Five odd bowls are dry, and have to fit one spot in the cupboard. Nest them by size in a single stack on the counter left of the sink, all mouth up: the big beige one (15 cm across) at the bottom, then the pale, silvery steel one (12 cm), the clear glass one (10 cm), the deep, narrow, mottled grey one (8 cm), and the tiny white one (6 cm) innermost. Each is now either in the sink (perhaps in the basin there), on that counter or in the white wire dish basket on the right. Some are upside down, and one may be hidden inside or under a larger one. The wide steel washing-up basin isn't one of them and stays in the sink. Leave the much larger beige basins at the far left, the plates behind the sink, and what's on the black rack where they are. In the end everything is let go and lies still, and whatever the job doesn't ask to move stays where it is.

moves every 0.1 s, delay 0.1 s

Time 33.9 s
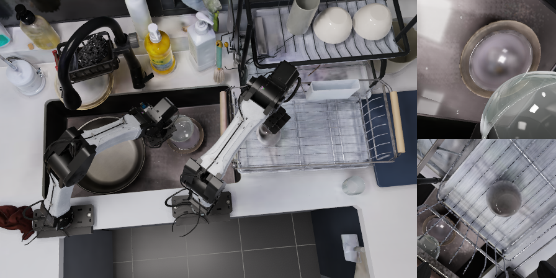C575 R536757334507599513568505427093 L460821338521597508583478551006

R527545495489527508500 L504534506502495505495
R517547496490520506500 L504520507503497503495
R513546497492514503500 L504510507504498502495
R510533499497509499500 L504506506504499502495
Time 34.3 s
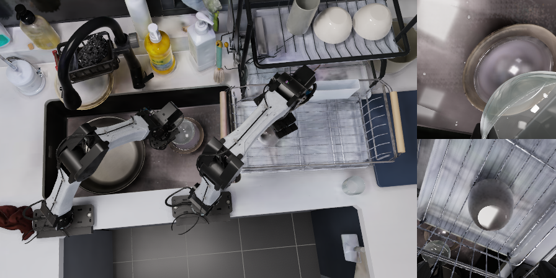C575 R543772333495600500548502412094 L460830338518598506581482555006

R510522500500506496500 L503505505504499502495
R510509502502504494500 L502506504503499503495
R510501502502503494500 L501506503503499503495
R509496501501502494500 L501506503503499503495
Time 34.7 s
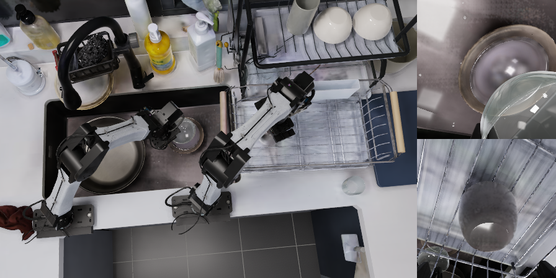C575 R543781333493600498543501410094 L461830338519598507581481555006

R507495500501502495500 L501506503503499503495
R506495498500502496500 L500506503503499504495
R506495498500501496500 L500506502502499504495
R505495498500501496500 L500506502502499504495
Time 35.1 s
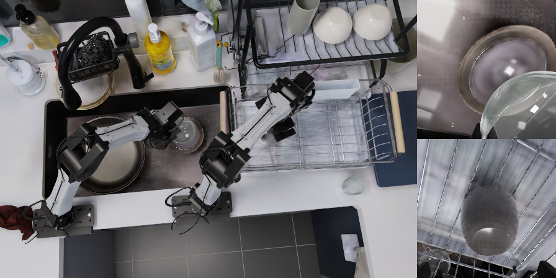C575 R544781333494600499543501410094 L461830339519598508581480555006

R505495498500501496500 L500506502502499504495
R505495498500501496500 L500506502502499504495
R505495498500501496500 L500506502502499504495
R505495498500501496500 L500506502502499504495
R505495498500501496500 L500506502502499504495
R504495498500501497500 L500506501502500503495
R502495499 L498505500
R502495499 L497503500
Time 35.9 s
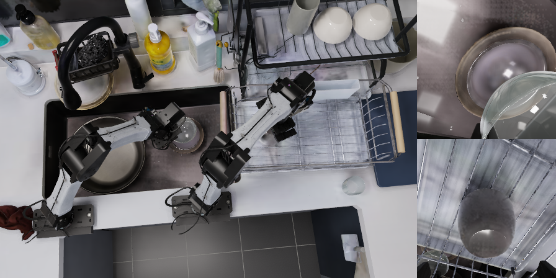C575 R545781333495600498543500410094 L462830339517598509581481555006

R501495500 L498502500
R501495500 L498502500
R501495500 L498502500
R501495500 L498502500
R501495500 L498502500
R501495500 L498502500
R501495500 L498502500
R501495500 L499502499
R501496500 L499502499
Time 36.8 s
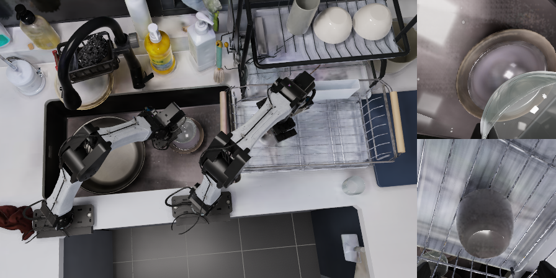C575 R545781333496600497542499409094 L462831339516598510581481555006

R500496500 L499502499
R500497500 L499502499
L499502499
hold
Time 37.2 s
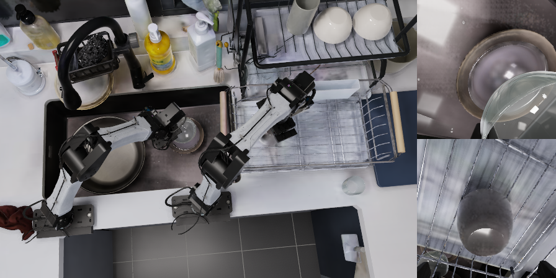C575 R545780333497600498542500409094 L462831339516598510581481555006

hold
R500505500 L503506499499500501495
R500511500 L507511499498500502495
R499522499 L509521499497500503495
R498531498 L511524500498499502495
R499534499 L508525501
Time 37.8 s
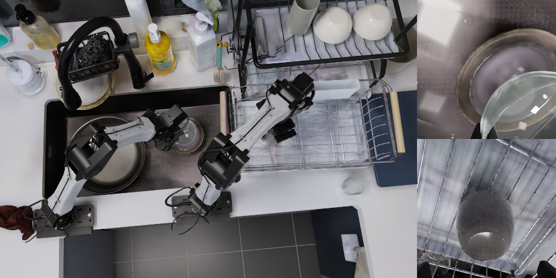C575 R545783332497600498542500409094 L462837339513599508582485555006

R501532501 L505526502
R502527503 L505521504
R502524502 L507516505
R502520502 L507510506
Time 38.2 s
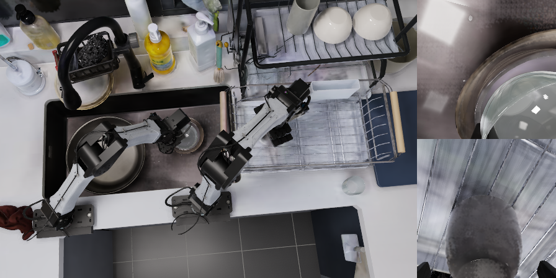C575 R545791332497600498542500409094 L462846337511599506582488556006

R501519501 L506507505
R500515500 L505504503
R499513499 L504501503
R499511498 L503498502
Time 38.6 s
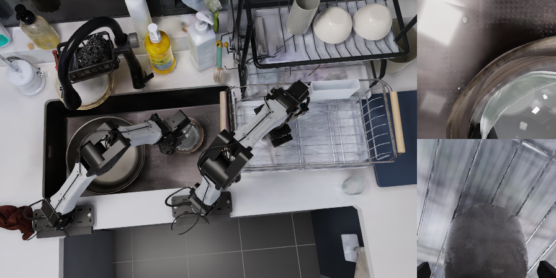C575 R545794333498600500542501409094 L463849338512599507582486556006

R498511498 L503498502
R497511497 L503498502
R497511497 L503498502
R497511497 L503498502
R497511497 L503498502
R497511497 L503498502
R497511497 L503498502
R497511497 L503498502
R497510497 L502498502
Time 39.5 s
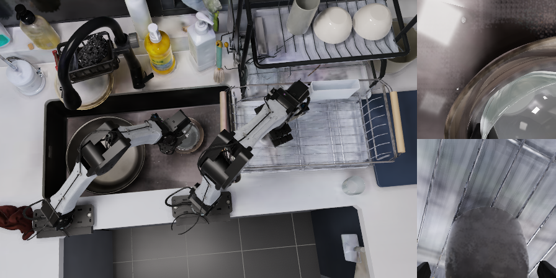C575 R546794333499600500542501409094 L463849338513599507582486556006

R498508498 L501498501
R499506499
R499505499
R499504499
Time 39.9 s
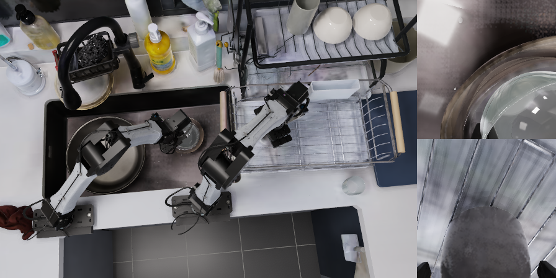C575 R545795333498600499542500409094 L464849339513599508581485556006

R499504499
R499503499
R499503499
R499503499
R499503499
R499503499
R499502499
hold
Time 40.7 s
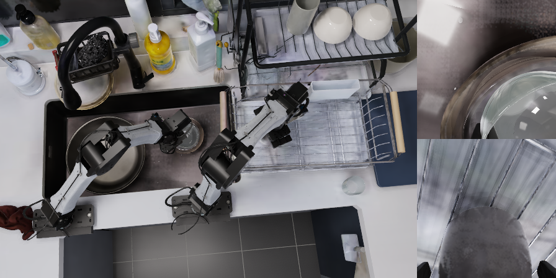C575 R545796332497600499542500409094 L464849339513599507581485556006

hold
hold
R500500500500500500460 L501500500500501500514
R500500500500500500460 L501500500500501500509
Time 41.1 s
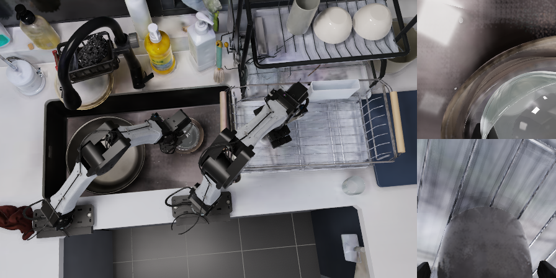C575 R545796332497600499542500409085 L464849339513599507581485556007

R500500500500500500460 L500500499500501500507
R500500500500500500460 L498501498
R500500500500500500460 L498502498
R500500500500500500460 L498502498
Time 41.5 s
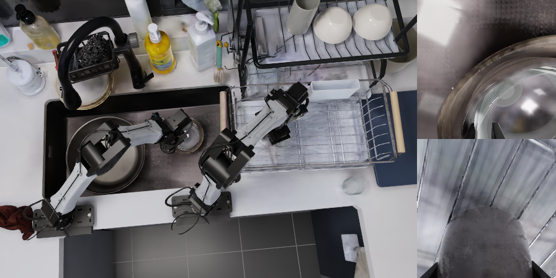C575 R545796332497600499542500409072 L464849339513599508581485556015

L498502498
R500493500 L497494497
R500485500 L496487496
R500473500 L495474496
R501462501 L495460496
R501454501503500497490 L495441497500501498500
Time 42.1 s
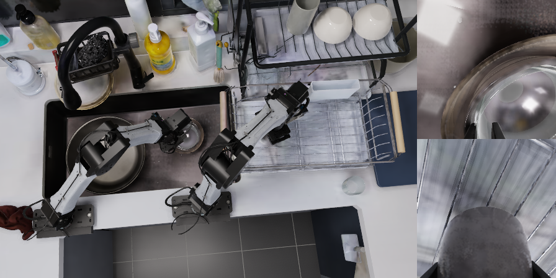C575 R545794332496600498542500409072 L464847339513599507581485556015

R498452498504500497490 L493430496500501496500
R495441493507500494490 L483425491499503493500
R495427492511500490490 L475426485498504490500
R487415495518498488490 L468427484498505487508
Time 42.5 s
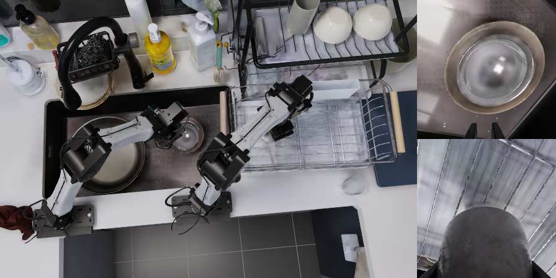C575 R545783332499600500542501409072 L464825339520597511581477555015

R478410496523496489490 L468427486498506484508
R460422501528492495490 L470427485499507483509
R447434507532488501490 L473427483499508482505
R437449513534484505490 L473428481498509482507
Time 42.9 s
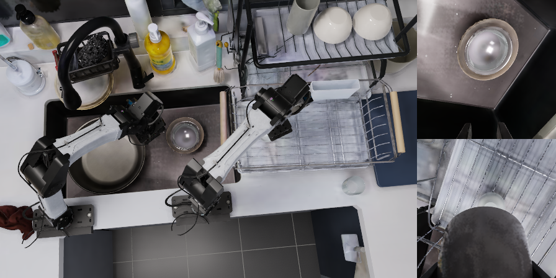C575 R540759331510597521544515411072 L454800337535593511577464553025

R433459518535482508490 L473429479498510482500
R430464522536479509490 L473431478498510482506
R431461526538479509490 L474430477498510481500
R433460523540478508490 L476427477498511481506
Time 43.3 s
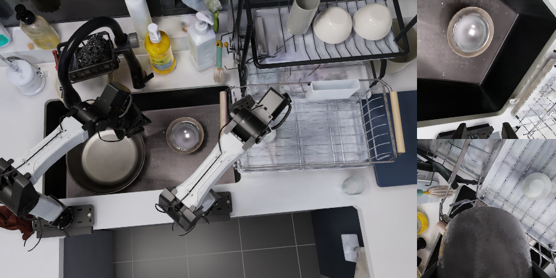C575 R521750332498587548553542426072 L446777335552585511571450549033

R434459520541478508490 L478422479499511480505
R435461515541477508490 L478420478500511479507
R435461512541475507490 L477422476500511479505
R436462507540474506490 L478424474499511479508
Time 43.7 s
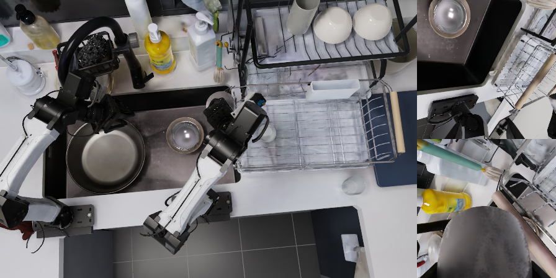C575 R502745335481568571559566453072 L437753333568573509563437545041

R437463503540473505490 L480424473499511479506
R438464498540472505490 L488432473499511479505
R438464493540471504490 L493439478500509481500
R439464488541470504490 L507468481498508486500
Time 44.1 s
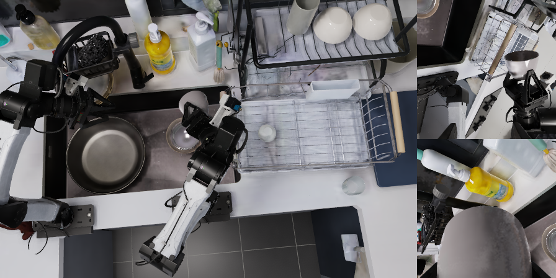C575 R483744334460543581560579488072 L431729330581559506552424540049

R439463484541470503490 L517489486496507490500
R442466481540470503490 L515501492496505494500
R443466477541471502490 L511500495498503495500
R446466473541472502490 L506497498500502495500
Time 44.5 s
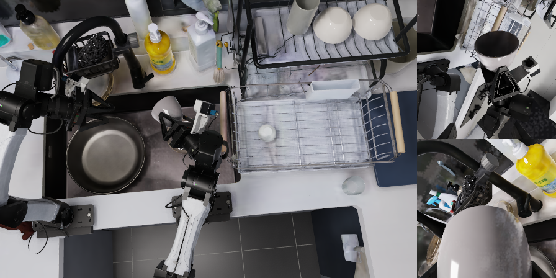C575 R465744330435518574553580527072 L433725326585553501549422540050

R448466469542473502490 L504496498500502495500
R456466471540478503490 L504496497500502496500
R463467473538481504490 L503496497500502496500
R475466478533487504490 L503496497500502496500
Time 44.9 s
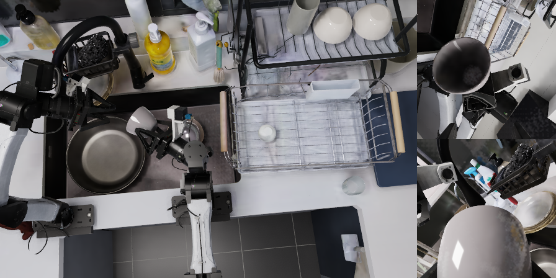C575 R448746323415501553537571560072 L434725327585553501548422540050

R483466483529491505490 L503496497501502496500
R491468488524496504490 L503496497501502496500
R496472491520498503490 L503496497501502496500
R500475492516500503490 L503496497500502496500
